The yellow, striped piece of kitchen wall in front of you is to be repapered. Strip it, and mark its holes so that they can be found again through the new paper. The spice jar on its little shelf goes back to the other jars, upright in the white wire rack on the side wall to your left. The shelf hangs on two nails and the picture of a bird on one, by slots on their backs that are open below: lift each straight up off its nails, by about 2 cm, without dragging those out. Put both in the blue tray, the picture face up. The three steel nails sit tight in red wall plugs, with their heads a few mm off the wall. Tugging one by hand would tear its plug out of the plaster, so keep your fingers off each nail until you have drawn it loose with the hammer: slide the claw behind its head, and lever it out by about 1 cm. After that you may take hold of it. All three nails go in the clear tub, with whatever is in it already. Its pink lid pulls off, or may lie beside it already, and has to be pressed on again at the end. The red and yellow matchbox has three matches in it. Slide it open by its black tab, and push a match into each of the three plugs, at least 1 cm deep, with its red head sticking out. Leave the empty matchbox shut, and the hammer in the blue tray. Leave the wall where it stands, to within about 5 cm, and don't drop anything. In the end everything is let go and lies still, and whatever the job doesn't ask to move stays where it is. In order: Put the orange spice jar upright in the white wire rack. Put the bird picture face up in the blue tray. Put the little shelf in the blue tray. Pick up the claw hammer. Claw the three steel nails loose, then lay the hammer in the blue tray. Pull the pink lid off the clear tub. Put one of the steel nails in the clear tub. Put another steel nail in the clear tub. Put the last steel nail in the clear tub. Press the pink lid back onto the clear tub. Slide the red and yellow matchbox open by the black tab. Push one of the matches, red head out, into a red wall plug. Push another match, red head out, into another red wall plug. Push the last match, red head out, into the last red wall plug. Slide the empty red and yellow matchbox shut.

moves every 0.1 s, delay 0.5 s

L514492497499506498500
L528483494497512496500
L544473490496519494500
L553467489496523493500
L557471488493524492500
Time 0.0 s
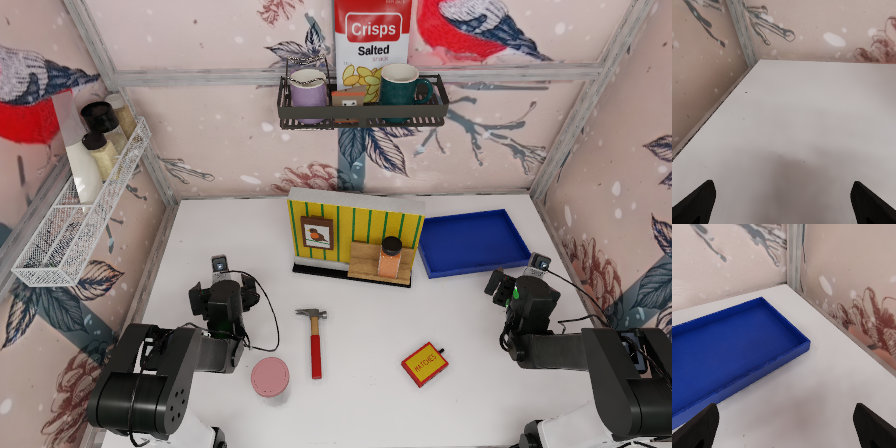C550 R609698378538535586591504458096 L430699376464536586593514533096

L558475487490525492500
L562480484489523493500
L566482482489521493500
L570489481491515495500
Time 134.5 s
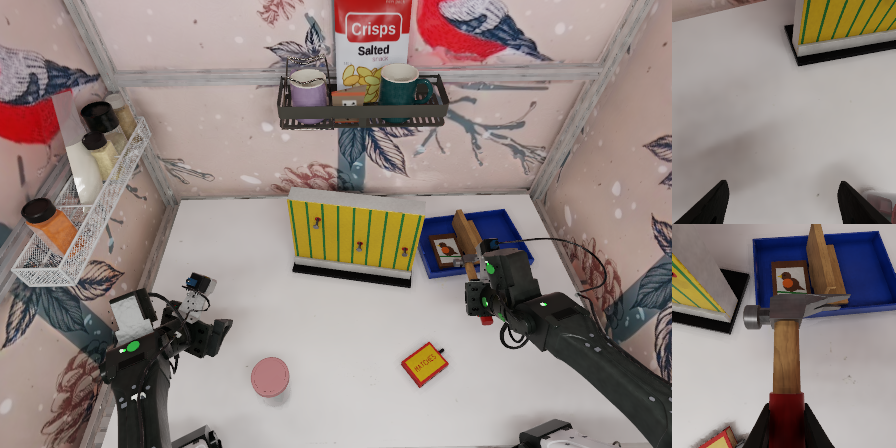C550 R577687363498577564600498505022 L437684344530566569592500460078

R533506558500491505490
R533508555499492505490
R533510553498492505490
R524518548496492505490
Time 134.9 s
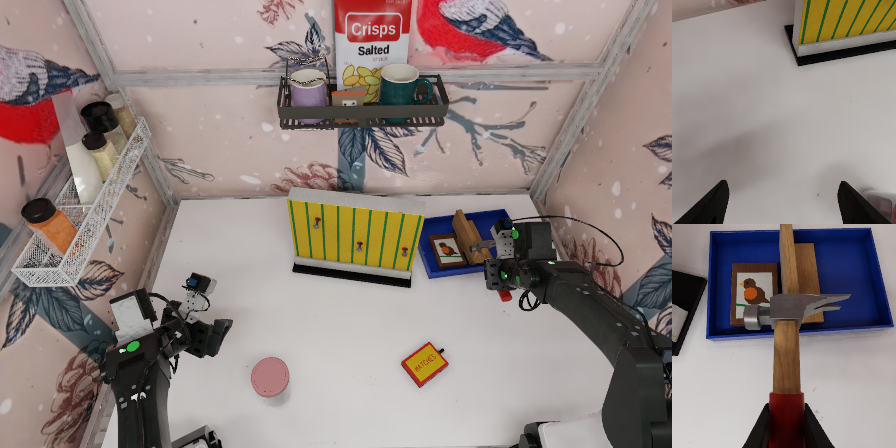C550 R592692380498581559600497508022 L437684344530566569592500460078

R515527543495493506490
R500535532493494506490
R488538524493494507490
R484527511494495507490
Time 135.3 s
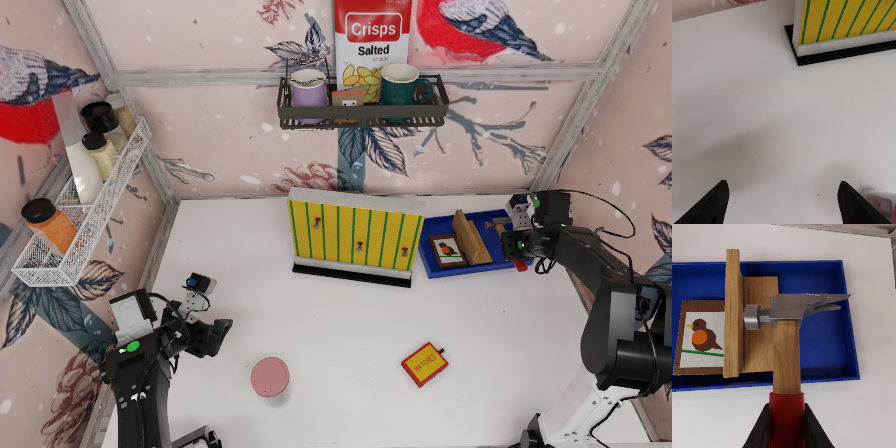C550 R607694401498581558599496510022 L437684344530566569592500460078

R485514503497495507490
R487504499498496506490
R491500500500497506490
R491500500500497506490
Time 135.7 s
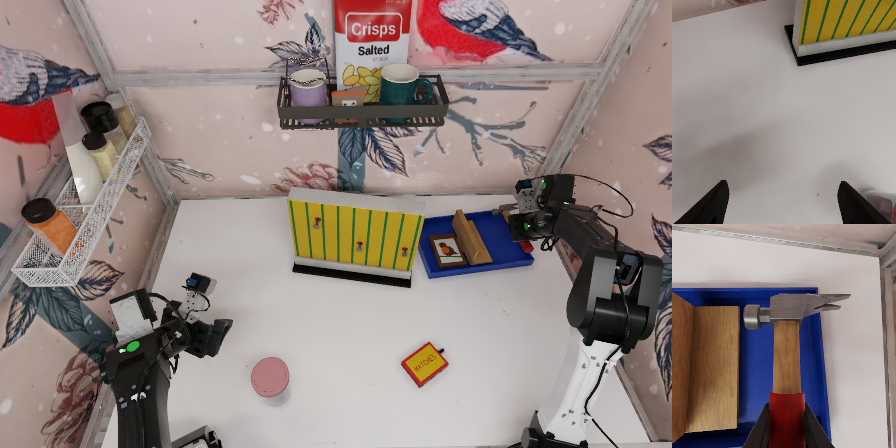C550 R617702417498583556599494511022 L437684344530566569592500460078

R491500499500497506490
R491500499500497506490
R491500499500497506490
R491500499500497506490
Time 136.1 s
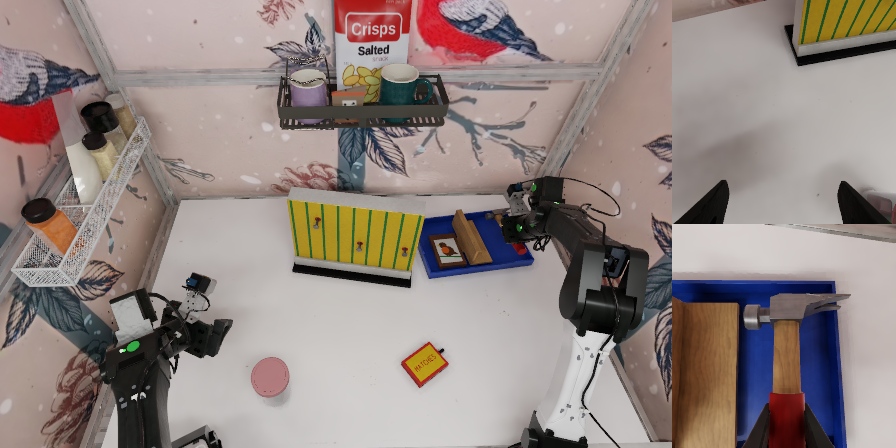C550 R615707419497585553599496513022 L437684344530566569592500460078

R491500499499497506490
R491500499499497506490
R493500499499497505490
R494501500500498504490
R495502499499498504490
R495502499499498504490
R495502499499498504490
R495502499500498504490
R496502500500499503490
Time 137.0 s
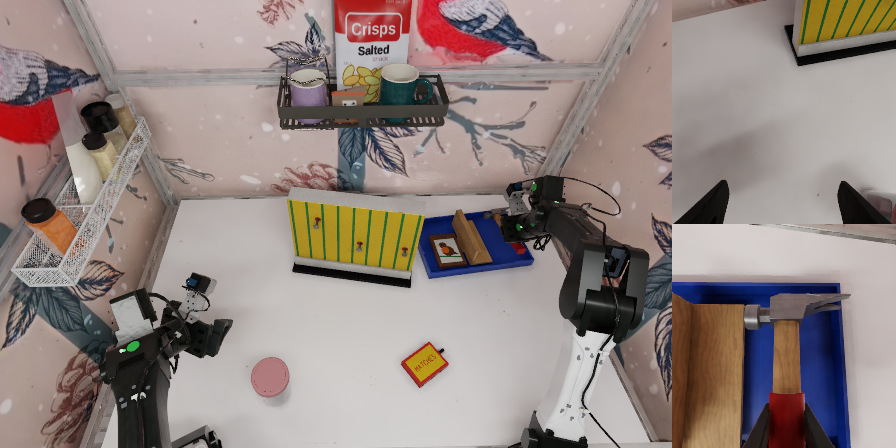C550 R614706419495585553599498514022 L437684344530566569592500460078

R496502500500499503490
R496502500500499503490
R496502500500499503490
R496502500500499503490
R496502500500499503490
R496502500500499503490
R497502500
R499502499
R499502499
R500502499
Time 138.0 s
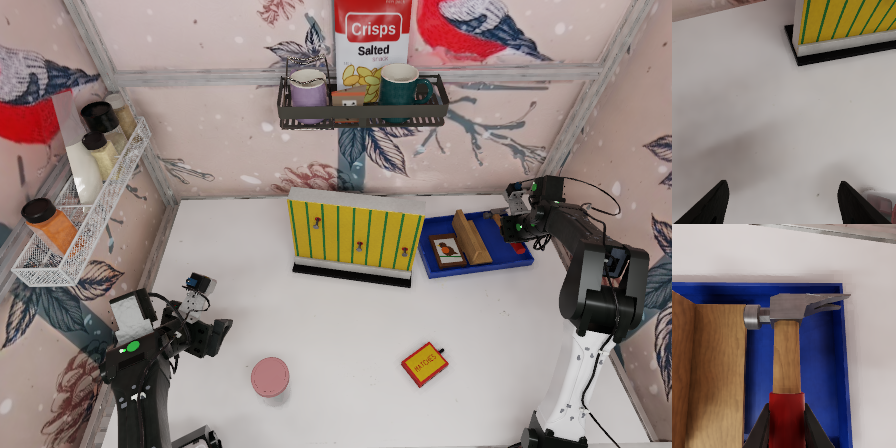C550 R613706419494585553599499514022 L437684344530566569592500460078

R500502499
R500512504
R499522509
R499531511
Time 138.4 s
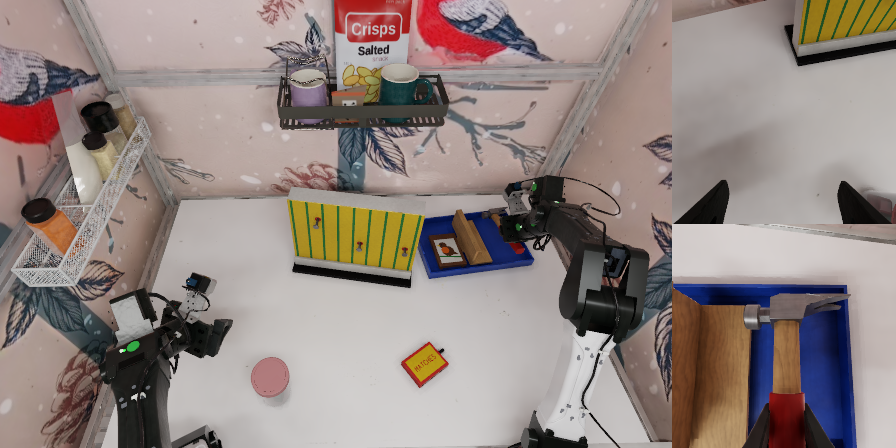C550 R613706419492584553599500515022 L437684344530566569592500460078

R499534510501501501490
R498527510506501502490
R498520510511501502490
R497518510515500503490
R498515511517500503490
R499510508513500503490
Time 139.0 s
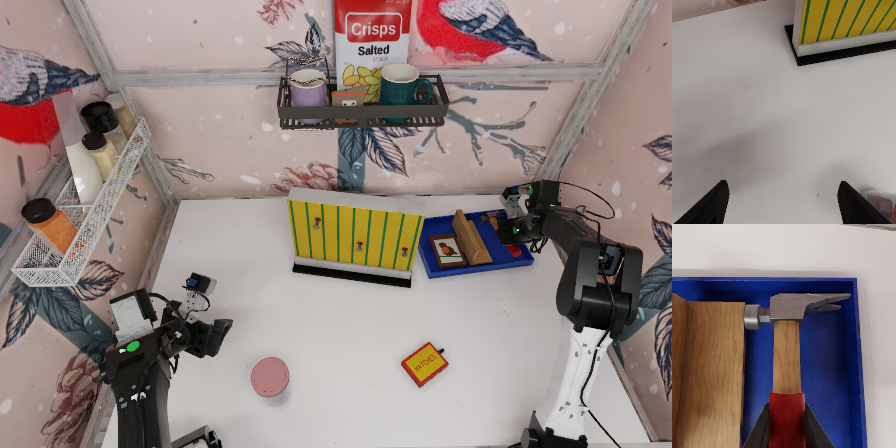C550 R613713420491585552599501515022 L437684344530566569592500460078

R499507504507501502490
R500504502503501502490
R500504501
R501505500
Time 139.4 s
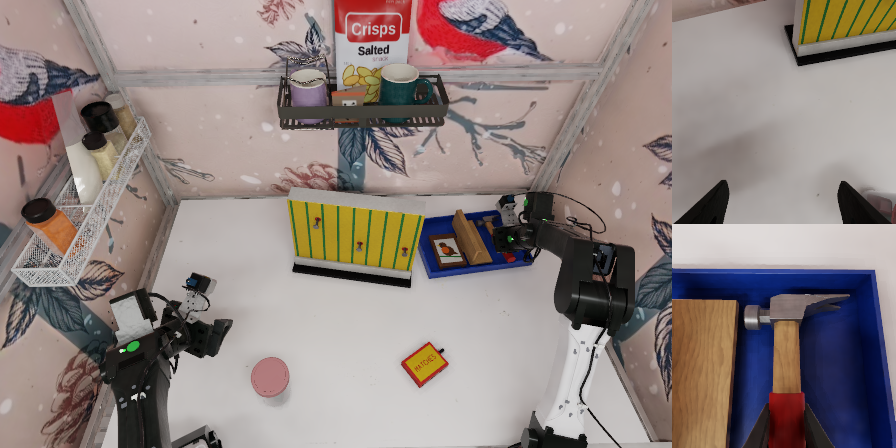C550 R612719422490580560599500515022 L437684344530566569592500460078

R501506499
R501506498
R501506498
R500506498
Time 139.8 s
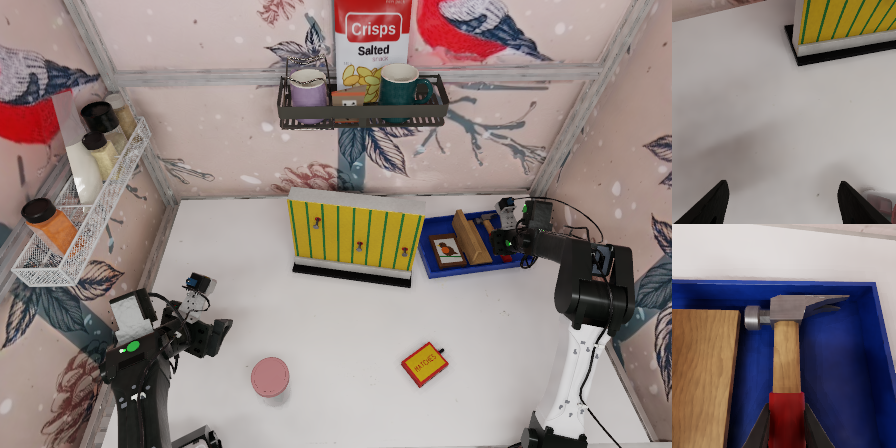C550 R612720424489575566599500516022 L437684344530566569592500460078

R500506498
R501506498
R501506498
R501506498
R501506498
R501506498
R501506498
R500506498
R500505499
R500504500
R500502500
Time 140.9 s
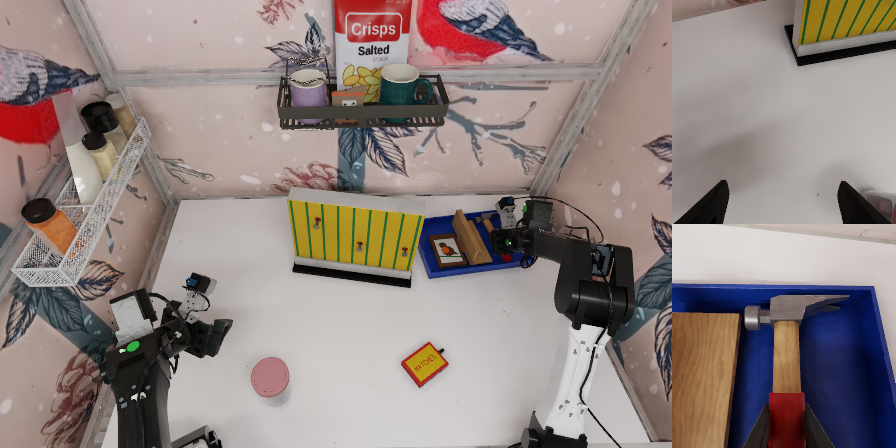C550 R612720424489574566599500516022 L437684344530566569592500460078

R500502499
R500503499
R500503499
R500503499
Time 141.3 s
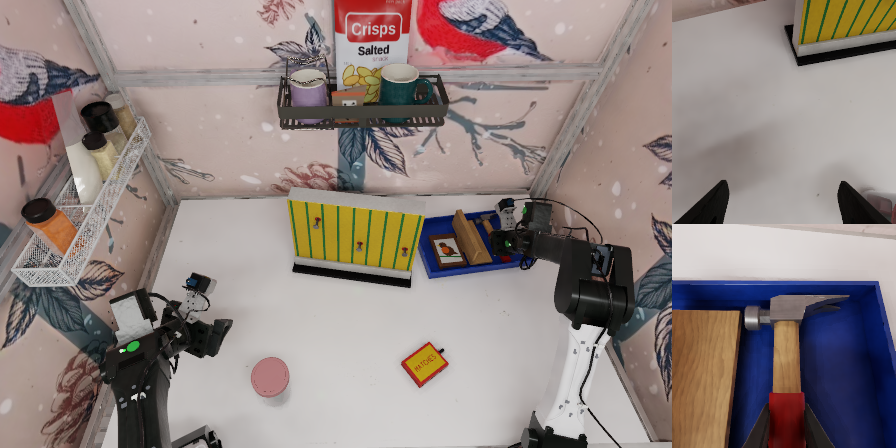C550 R611721424489574566599501516022 L437684344530566569592500460078

R500503499
R500503499499500500519
R500503499499500500519
R500503499499500500517
R500505496
R500506495497501500500
R500507494496501500500
R501493489496501500500
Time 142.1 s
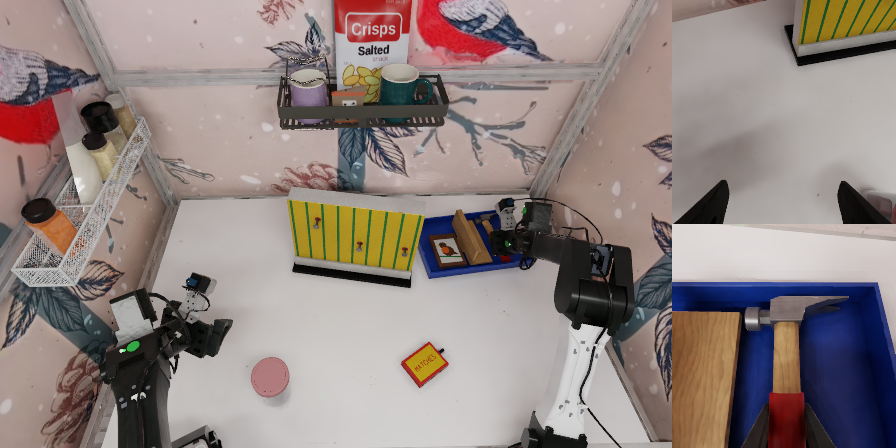C550 R611720424488573567599501516031 L437684344530566569592500460078

R501479484495501500500
R500463477495500500500
R498448473496500500500
R492444460498497500500
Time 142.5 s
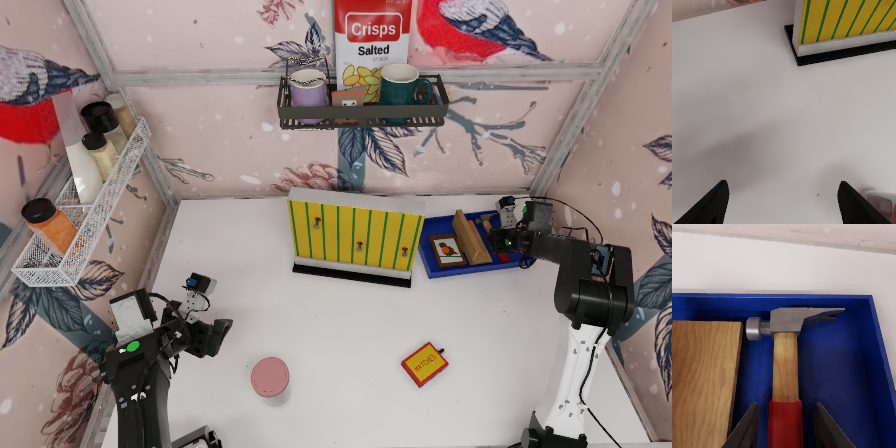C550 R611719426488571569599501516040 L437684344530566569592500460078

R485452446498494500500
R476467432497490500540
R472475428497488500540
R470476428499486500538
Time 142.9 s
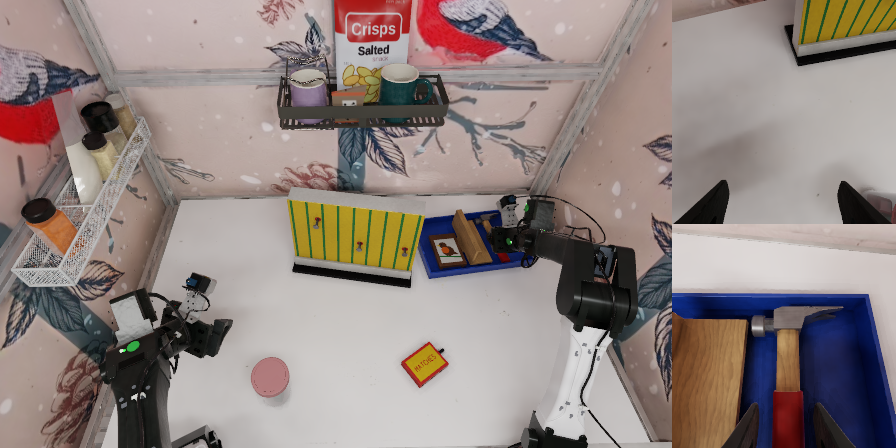C550 R611715424488572568599501516040 L437684344530566569592500460078

R468475429500486500517
R462477432502482501509
R456482434502479502500
R446492440503474504500
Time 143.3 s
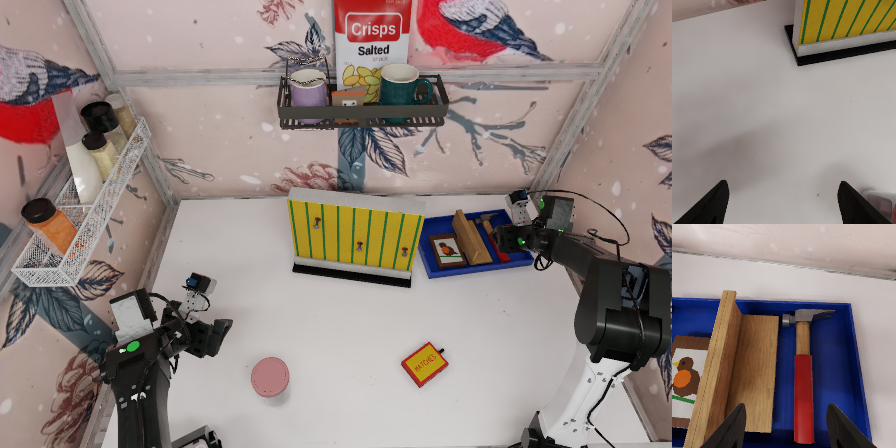C550 R607699410484569570598502521068 L437684344530566569592500460078

R436499445503470505500
R427505450504467507500
R425505454505465508500
R426503458507465509500
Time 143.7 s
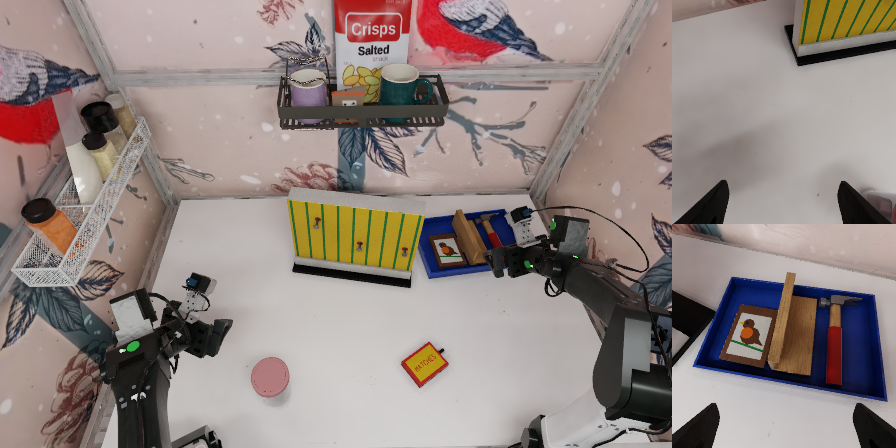C550 R597690389474565571594501534095 L437684344530566569592500460078

R428500461509465510500
R429499461510465510500
R429498461511465511500
R430501462510464511500
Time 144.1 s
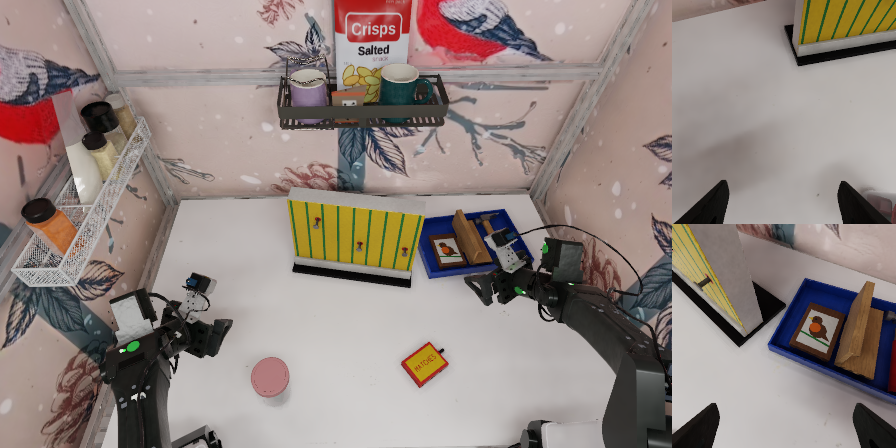C550 R579689374451559564581504559095 L437684344530566569592500460078

R431507463507464512500
R432512465504463513500
R433513465503461513500
R433512466503460514500
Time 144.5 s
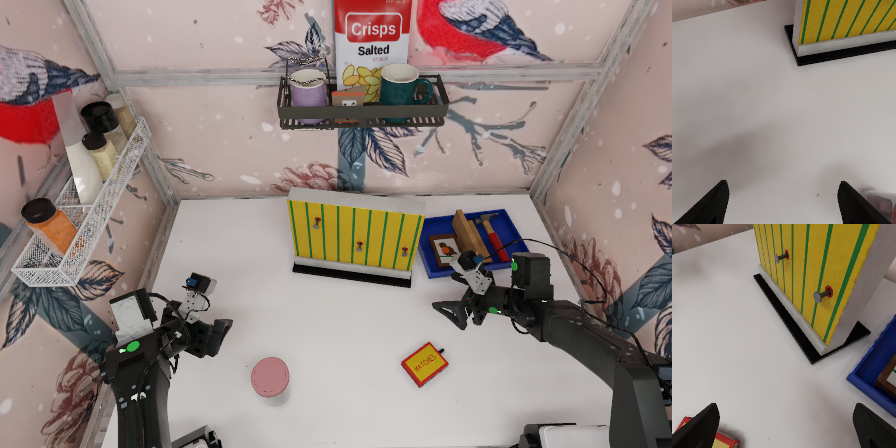C550 R555690362425549545555506584095 L437684344530566569592500460078

R433506470504460516500
R434506469504461516500
R437509467502463515500
R443512467500472511500
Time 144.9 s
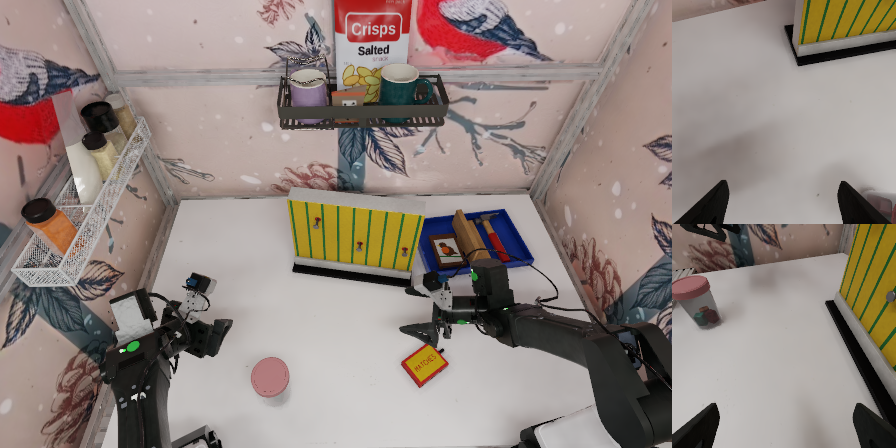C550 R533695351408537515518506598095 L437684344530566569592500460078

R448513467499480508500
R452515469498489504500
R451516473498495502500
R454515480
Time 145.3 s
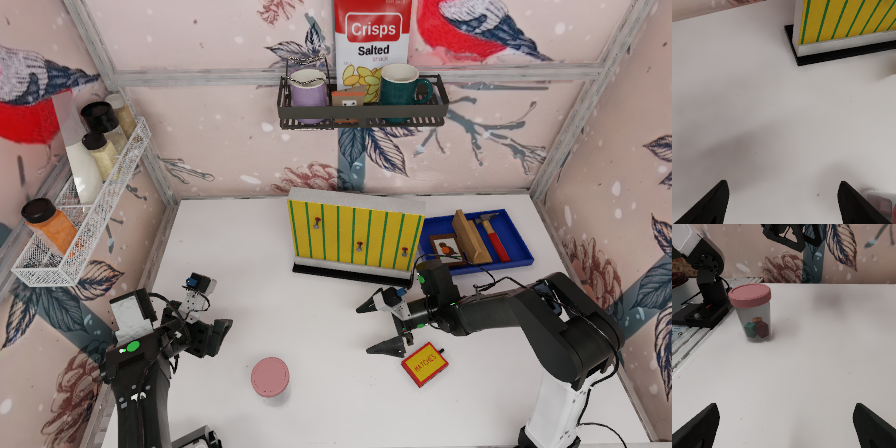C550 R510700342406523476477505597095 L437684344530566569592500460078

R457515486499503499500
R471509497499505498500
R484506504499506497500
R493504508499506497500
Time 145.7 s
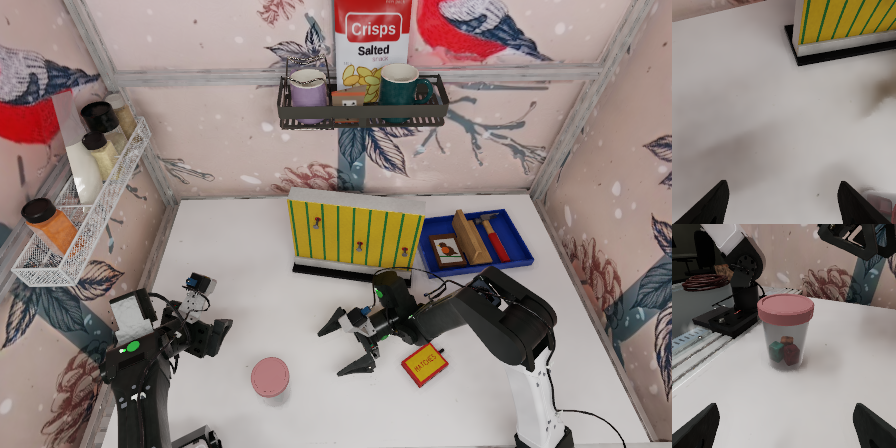C550 R492705331412515454454500589095 L437684344530566569592500460078

R496506507498505496500
R497507506498504496500
R497508506498504495500
R498508506498504495500
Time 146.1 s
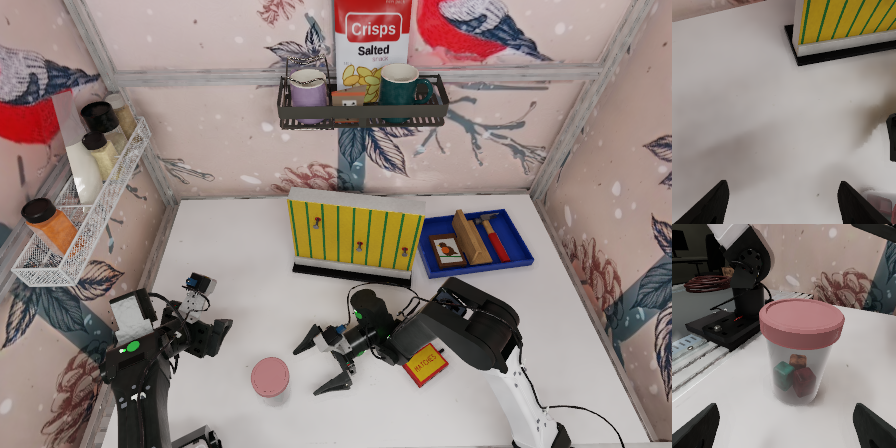C550 R481708324414513451451499587095 L437684344530566569592500460078

R498509506498504495500
R498509505497504495500
R498509505497504495500
R498509505498504495500
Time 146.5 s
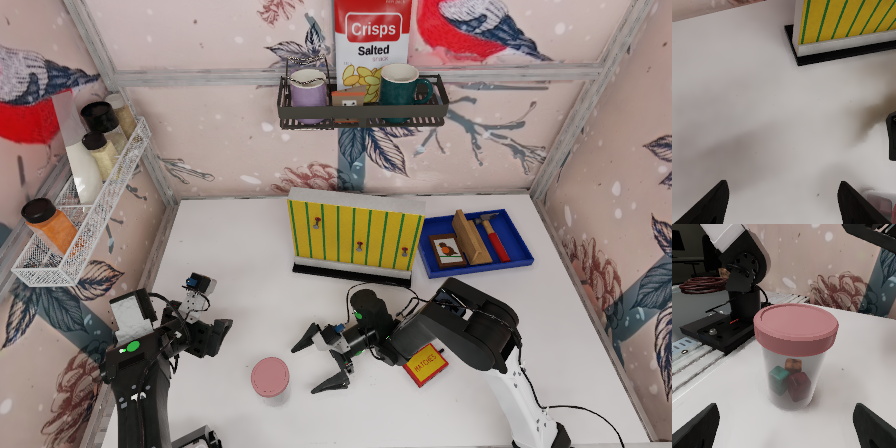C550 R480708324413512452452498588095 L437684344530566569592500460078

R498509505498504495500
R498509505498504495500
R498509505498504495500
R498509505498504495500
R498509505498503495500
R498509504498503495500
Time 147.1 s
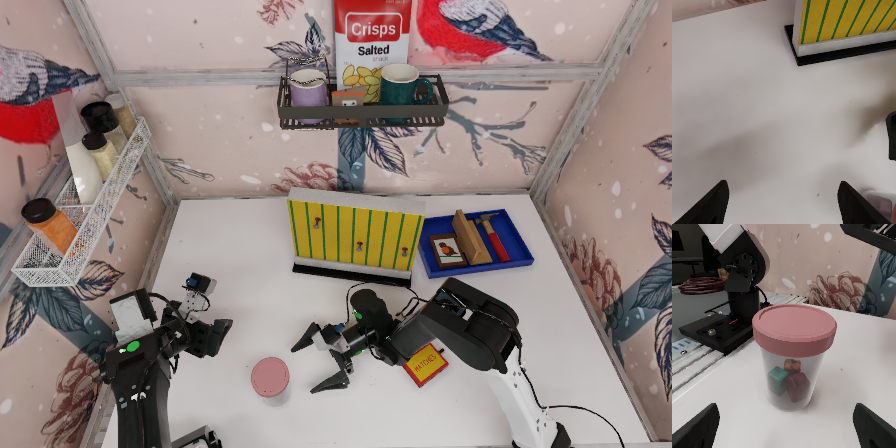C550 R480707324413512453452498588095 L437684344530566569592500460078

R499509504498503495500
R499510504497503495500
R499510504497503495500
R499510504497503495500
R499510504497503495500
R499509504498503495500
R499509503498503495500
R499508502498502496500
R499507502498502497500
R500506502499502497500
R500506502499502497500
R500505502499502498500
R500505502
R500505501
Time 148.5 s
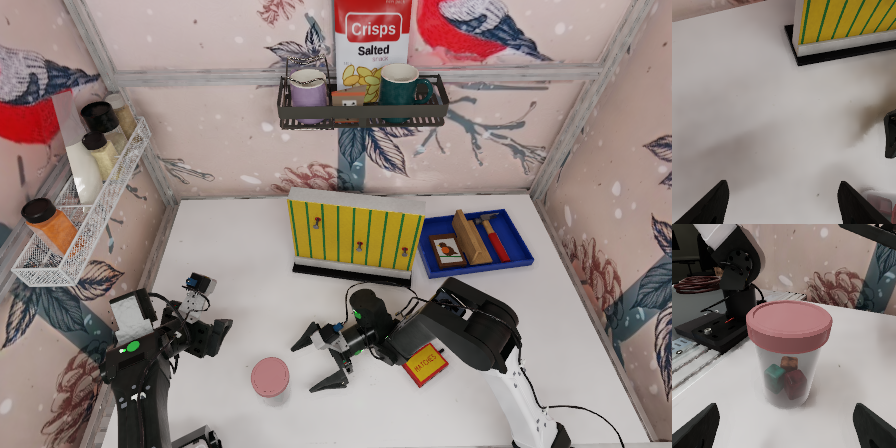C550 R480708325412513454454499589095 L437684344530566569592500460078

R490507496 L506497484500509501518
R481510491 L512494467500517501518
R474510487 L523492447500529500510
R472508485 L535490435501538499500
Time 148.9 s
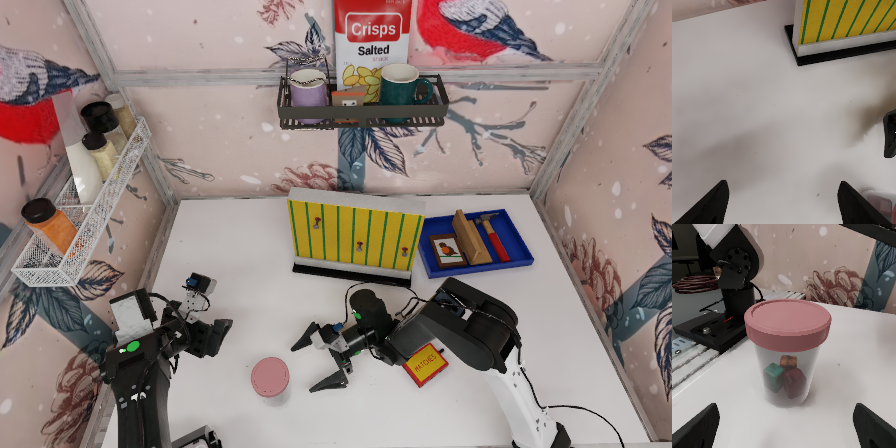C550 R480709325412514455454500589095 L437684344530566569592500460078

R474504488 L553500433501545498500
R475503491 L566509433500548496500
R476503492 L566513445501543495500
R476504492 L558517456500534494500
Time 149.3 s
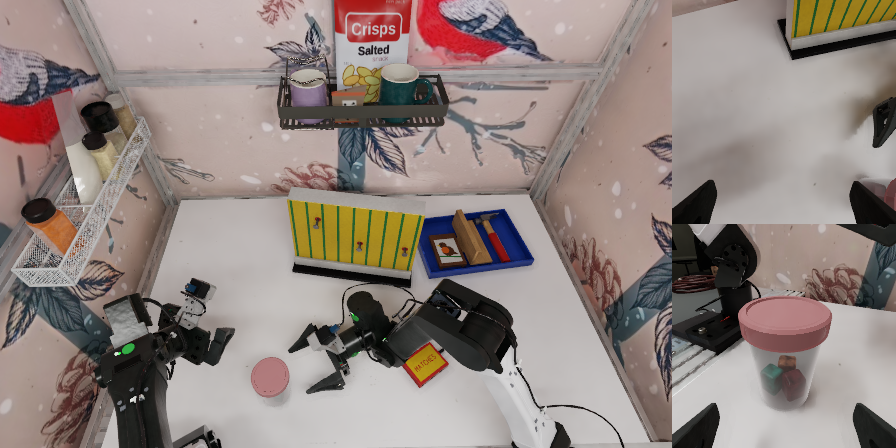C550 R477710324412514455454501589095 L437684339533567566589501455095

R483504494 L539510472500521495500
R490503498 L521503484500510495500
R496503500 L510499492499503495500
R497503501 L507499494497501495500
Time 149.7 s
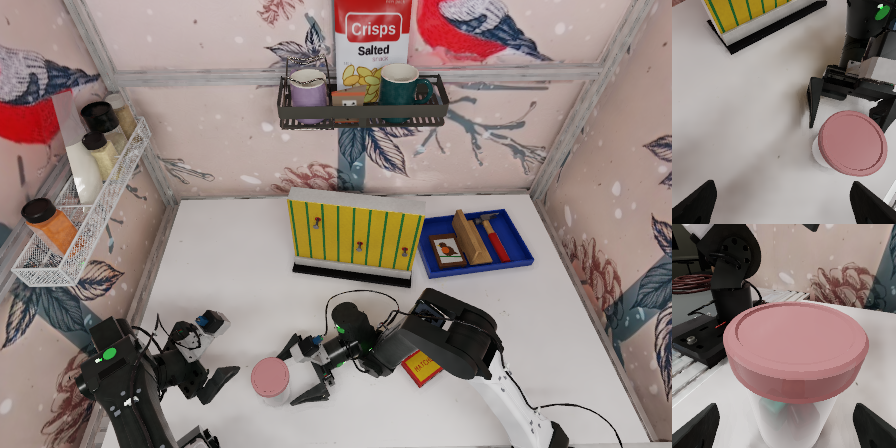C550 R469712319412514454454501589095 L448685323553568550566504425095

R498503501 L507500494497500495500
R498502501 L507500494497500495500
R498502500 L507500494497500495500
R498503500 L507500494497500495500
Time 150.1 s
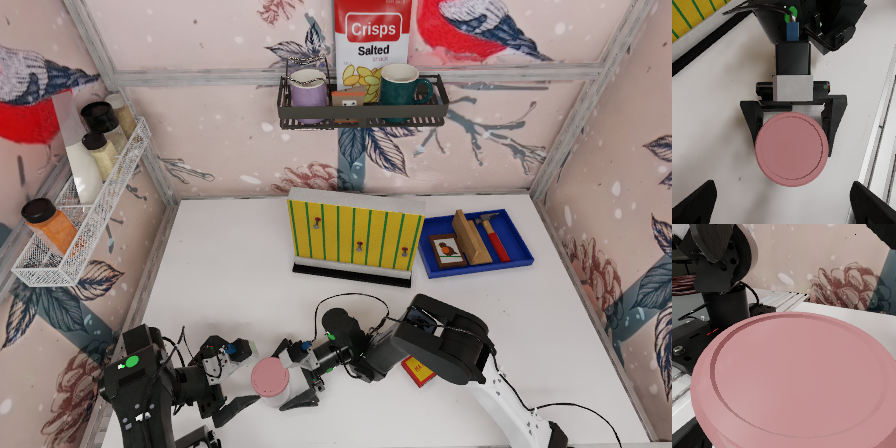C550 R465712317412514454454501589095 L458688316563567538546506411095

R498502500 L507500494497500495500
R498502500 L506500494497500495500
R498502500 L506500494497500495500
R498503500 L506499494497500496500
R498503500 L506499495497500496500
R498502500 L505499495497500496500
R498502500 L505499495497500496500
R498502499 L505499495497500496500
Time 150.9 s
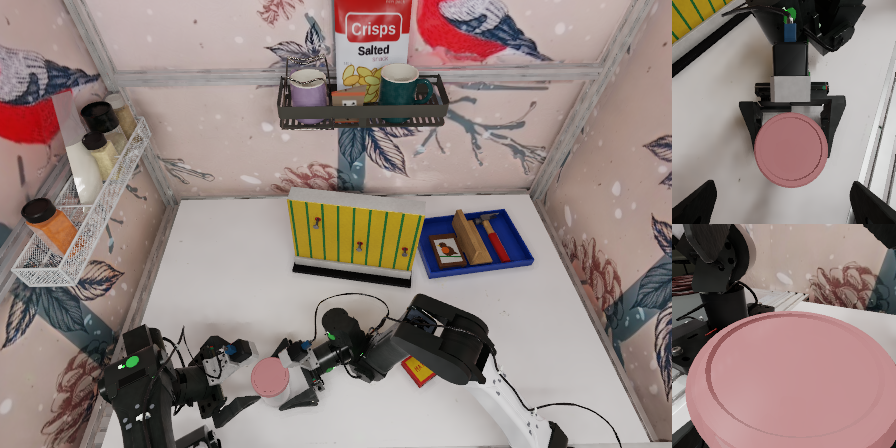C550 R465712317412514455454501589095 L459688316564567538546506411095

R498502499 L505499495497500496500
R498502499 L505499495497500496500
R498502499 L505499495497500496500
R499502499 L505499495497500496500
R499502499 L505499495497500496500
L505499495497500496500
L505499496497500496500
L505499496498500496500
L504500496498500497500
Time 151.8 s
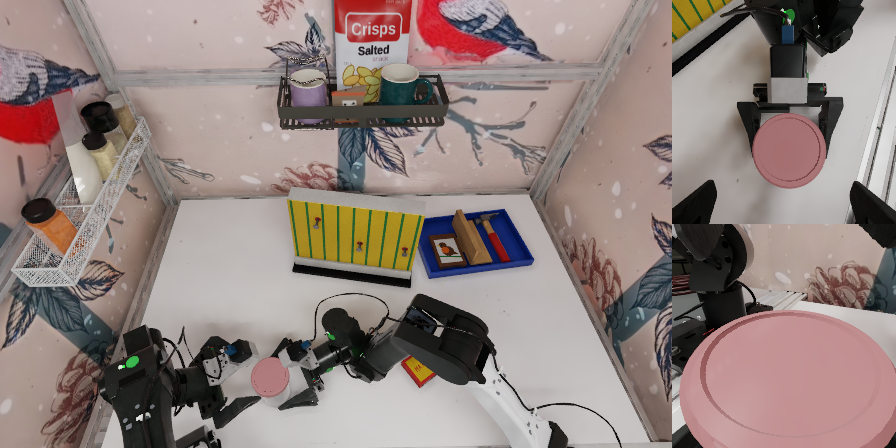C550 R465712318412514456455501589095 L459688315564567537546506411095

L504500496498500497500
L503500496498500498500
L503500497498500498500
L503500497498500498500
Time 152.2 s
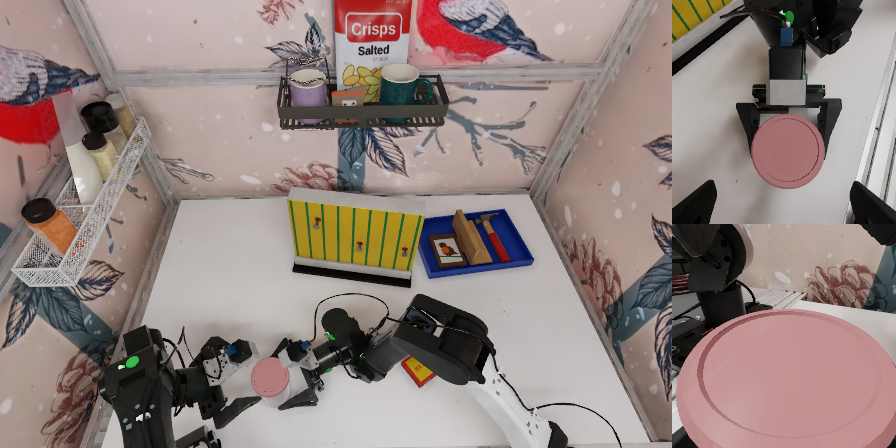C550 R464712318411515456455501590095 L459688315565567537546505411095

R500500500500500499460 L511511501
R500500500500499499460 L518521506
R500500500500499499475 L519527509
R500500500500499500489 L512524515500496499500
R501500499500499500489 L506521519500493500500
R501500499500499500489 L504521518501494501500
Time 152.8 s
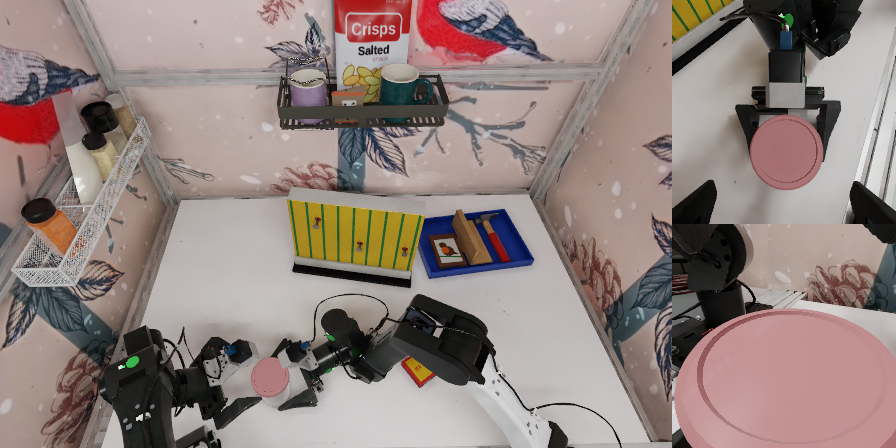C550 R464713317412515456455501590087 L460688315565566537546504411095

L500520511498494502500
L497513508498494502500
L496505506499495502500
L496503506500497502500
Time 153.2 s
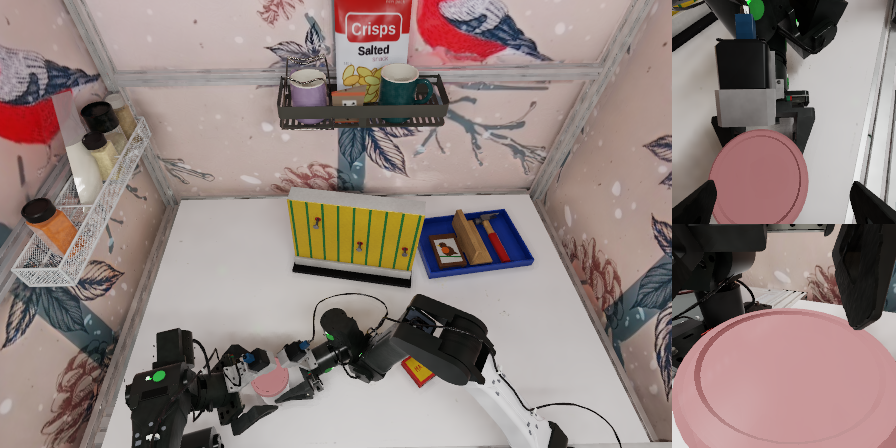C550 R464713318412515456456502590064 L467695315569564532541502409095

L497503504500498503500
L497503503501498503500
L497503503501498503500
L496503503501498503500
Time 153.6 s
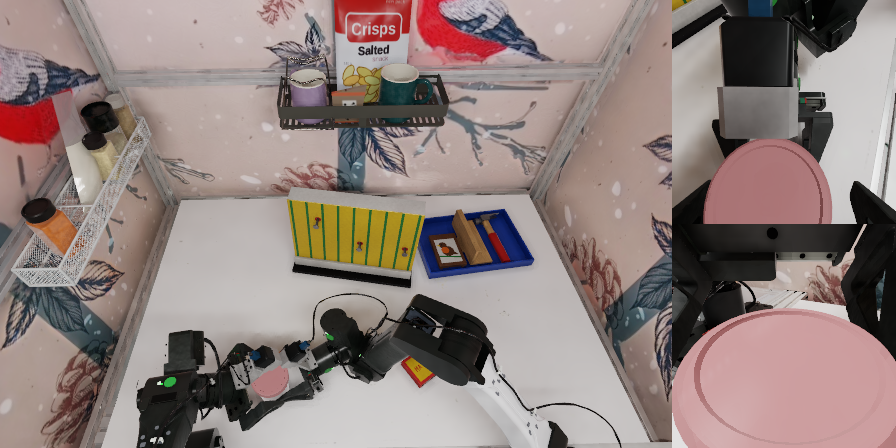C550 R464713317412515455455502589064 L468700317569564534544500410095

L497503503
L497503503
L497503503
L497503503
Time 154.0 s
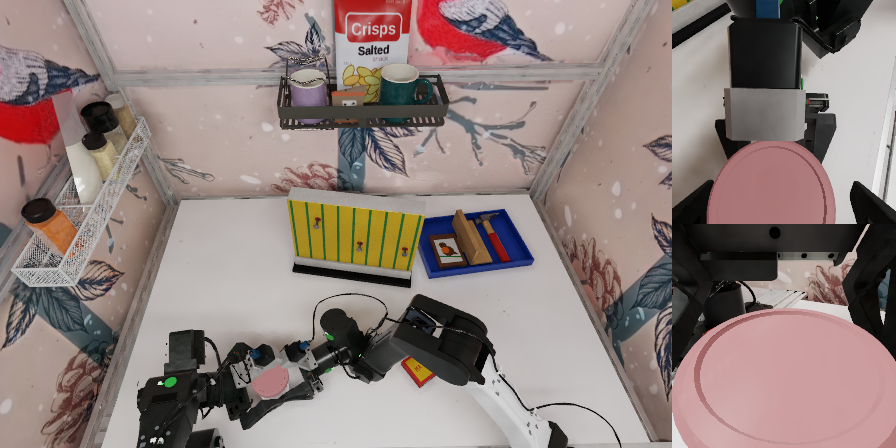C550 R464713317412515455455502589064 L468700317568564535545500411095

L497503503
L497503503
L497503503
L497503503
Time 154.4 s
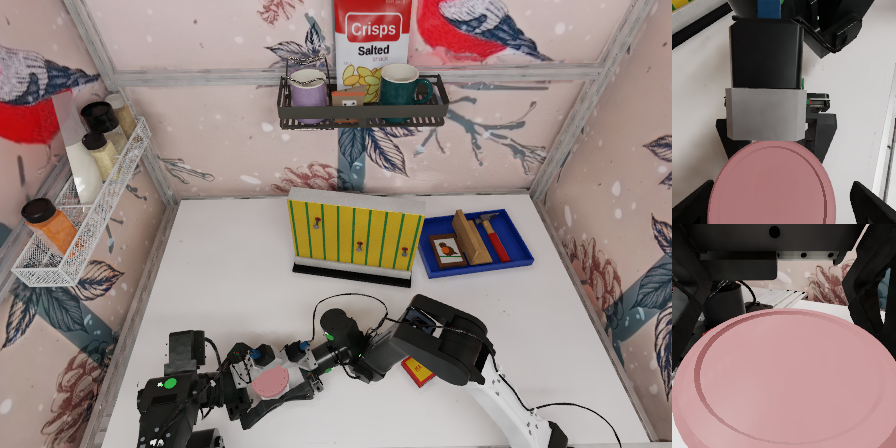C550 R464713317412515455455501589064 L468700317568564535545500411095

L497502502
L498502502
hold
hold
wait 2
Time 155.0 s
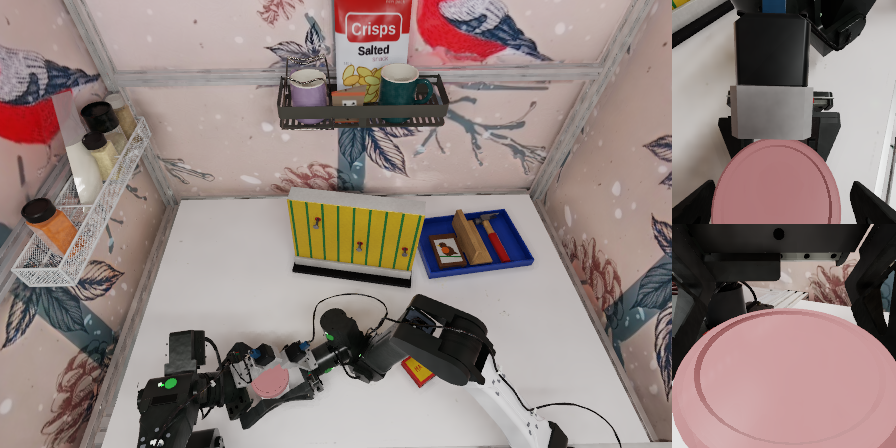C550 R464713317412515455455501589064 L468700318567565535546501411095

L500500500500500500465
L500500500500500500465
L500500500500500500481
L500500499499501499487
